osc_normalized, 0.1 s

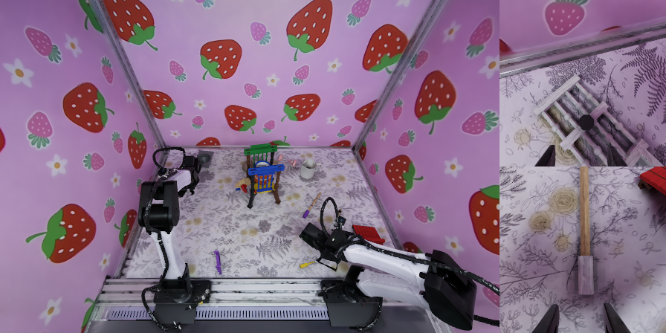R 174 -255 51, 48 -32 -82, -57 -82 -2, 36. L 422 424 63, 23 66 -71, 95 -32 1, 41. Camera -124 55 882, 64 0 -77, 0 -100 -1

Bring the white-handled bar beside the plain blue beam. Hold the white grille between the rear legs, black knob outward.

[-0.001, 0.005, 0.003, 0.007, -0.006, 0.002, 0.25, 0.000, 0.000, 0.000, 0.000, 0.000, 0.000, 0.11]
